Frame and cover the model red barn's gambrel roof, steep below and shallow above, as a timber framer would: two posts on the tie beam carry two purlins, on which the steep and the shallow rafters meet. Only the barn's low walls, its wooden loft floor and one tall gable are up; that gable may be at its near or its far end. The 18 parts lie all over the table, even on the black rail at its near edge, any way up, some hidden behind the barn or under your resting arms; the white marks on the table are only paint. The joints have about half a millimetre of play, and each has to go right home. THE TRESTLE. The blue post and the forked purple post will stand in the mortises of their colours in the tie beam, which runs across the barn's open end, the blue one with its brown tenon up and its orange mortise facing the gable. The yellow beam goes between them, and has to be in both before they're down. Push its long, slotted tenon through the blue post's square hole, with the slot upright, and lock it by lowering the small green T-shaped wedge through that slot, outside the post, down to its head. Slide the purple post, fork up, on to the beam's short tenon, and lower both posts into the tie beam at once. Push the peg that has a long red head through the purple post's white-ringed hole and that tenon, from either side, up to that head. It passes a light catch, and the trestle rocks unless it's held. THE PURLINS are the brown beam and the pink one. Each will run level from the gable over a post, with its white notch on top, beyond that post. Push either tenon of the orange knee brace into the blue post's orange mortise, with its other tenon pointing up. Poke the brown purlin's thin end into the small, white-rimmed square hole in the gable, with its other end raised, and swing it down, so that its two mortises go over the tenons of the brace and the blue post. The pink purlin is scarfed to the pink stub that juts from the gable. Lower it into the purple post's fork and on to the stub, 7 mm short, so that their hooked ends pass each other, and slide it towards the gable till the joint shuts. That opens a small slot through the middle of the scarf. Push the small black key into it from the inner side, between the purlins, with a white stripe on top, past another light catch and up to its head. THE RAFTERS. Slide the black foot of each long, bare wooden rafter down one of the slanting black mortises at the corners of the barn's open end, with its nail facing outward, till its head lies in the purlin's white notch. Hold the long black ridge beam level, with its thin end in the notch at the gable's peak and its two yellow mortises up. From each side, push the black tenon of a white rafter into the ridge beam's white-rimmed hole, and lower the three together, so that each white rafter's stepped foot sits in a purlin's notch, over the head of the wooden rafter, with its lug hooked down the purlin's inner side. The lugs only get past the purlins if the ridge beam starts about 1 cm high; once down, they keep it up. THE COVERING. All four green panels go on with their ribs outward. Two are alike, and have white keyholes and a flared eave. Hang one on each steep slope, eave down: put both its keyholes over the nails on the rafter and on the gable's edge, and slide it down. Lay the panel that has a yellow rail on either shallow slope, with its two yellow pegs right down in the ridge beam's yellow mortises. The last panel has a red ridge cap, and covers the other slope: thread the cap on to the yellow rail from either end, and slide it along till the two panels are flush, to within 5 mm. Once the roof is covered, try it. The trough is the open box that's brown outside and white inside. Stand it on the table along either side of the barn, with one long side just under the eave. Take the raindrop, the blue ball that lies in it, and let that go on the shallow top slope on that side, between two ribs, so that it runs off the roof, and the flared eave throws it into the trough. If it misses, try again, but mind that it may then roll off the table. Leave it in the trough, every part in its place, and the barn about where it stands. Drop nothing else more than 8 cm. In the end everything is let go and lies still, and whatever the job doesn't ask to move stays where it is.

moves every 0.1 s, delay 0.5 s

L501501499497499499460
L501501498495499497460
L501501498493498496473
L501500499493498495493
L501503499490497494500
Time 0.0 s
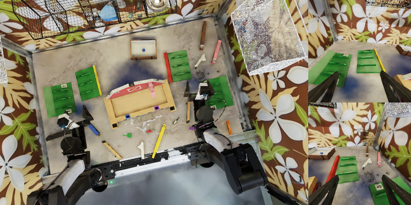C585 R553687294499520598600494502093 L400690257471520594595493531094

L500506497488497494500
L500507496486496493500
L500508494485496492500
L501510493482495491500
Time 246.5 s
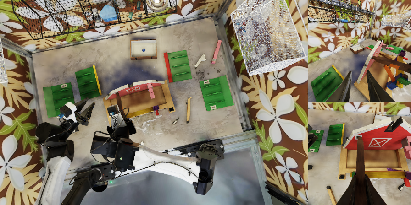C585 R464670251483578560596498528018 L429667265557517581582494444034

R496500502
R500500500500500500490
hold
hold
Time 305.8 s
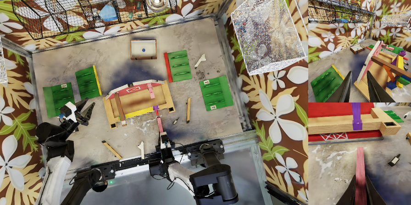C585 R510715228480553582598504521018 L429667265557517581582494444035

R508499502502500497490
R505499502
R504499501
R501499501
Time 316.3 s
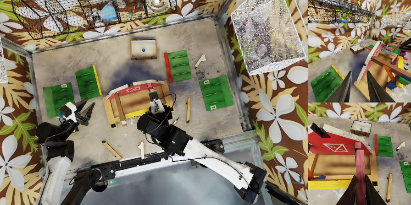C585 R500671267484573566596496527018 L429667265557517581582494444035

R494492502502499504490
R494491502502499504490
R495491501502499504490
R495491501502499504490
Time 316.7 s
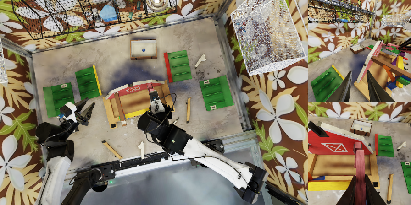C585 R500672267484573566596497527018 L429667265557517581582494444035

R495492501502499504490
R496493501501499503490
R498494500
R499495500
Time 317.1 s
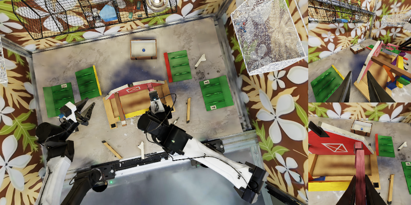C585 R500672267483573567596497527018 L429667265557517581582494444035

R500496500
R500497500
R500498501
hold
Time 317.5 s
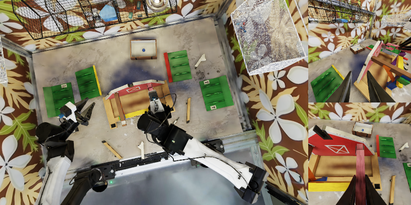C585 R499671268481572567596499528018 L429667265557517581582494444035

hold
R499500500
R499501500
R499502500
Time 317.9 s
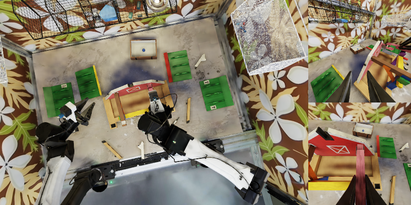C585 R499670268480571567596500528018 L429667265557517581582494444035

R499503500
R499504500
R500505500
R500506499
R501508499
R501509499
R502510499
R501509500
R501510500
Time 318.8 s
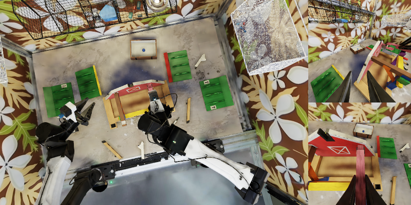C585 R499670268479571568596501528018 L429667265557517581582494444035

R501509500
R502509500
R502509499
R502509499
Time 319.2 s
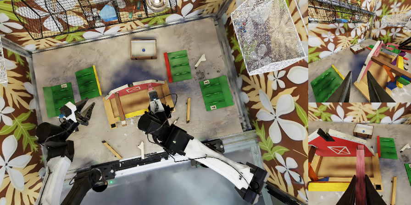C585 R499671268479571568596501528018 L429667265557517581582494444035

R502509499
R502508499
R501505500
R500504500
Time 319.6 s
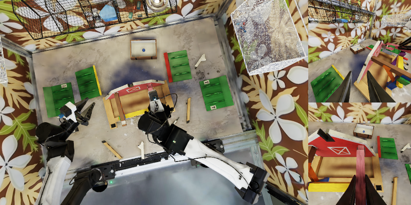C585 R498671268479570568596502528018 L429667265557517581582494444035

R500502500
R500502500
R500502500
R500502500
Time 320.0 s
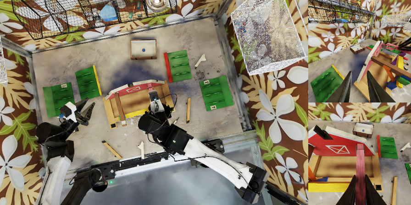C585 R499672268479571568596501528018 L429667265557517581582494444035

R500502500
hold
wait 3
R500497499
R500493497
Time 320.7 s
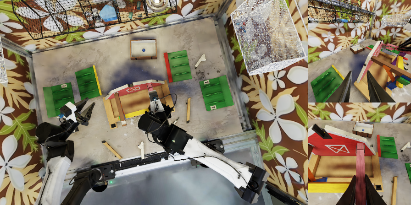C585 R499673268480571567596500528018 L429667265557517581582494444035

R500493497
R500493497
R499492499
R499492499
R499493499
R499494499
R499495499
R499495499
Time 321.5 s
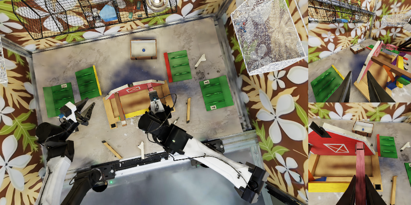C585 R499673268480572567596500528018 L429667265557517581582494444035

R499495500
R499495500
R499495499
R499496500
R499496500
R499497500
R499497501
R500498501
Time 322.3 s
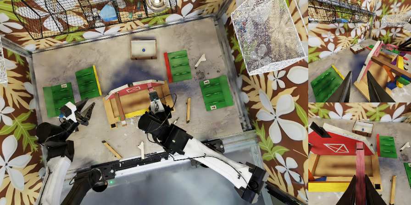C585 R499673268481572567596499528018 L429667265557517581582494444035

R500498501
hold
hold
hold
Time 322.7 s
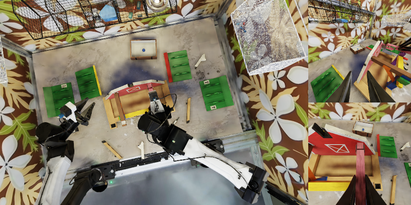C585 R499672267480572567596500528018 L429667265557517581582494444035

hold
R500500500
R500502500
R500502500
R500503500
R500504501
R500505502
R501505502
R501506501
R502506501
R502506501
R503507501
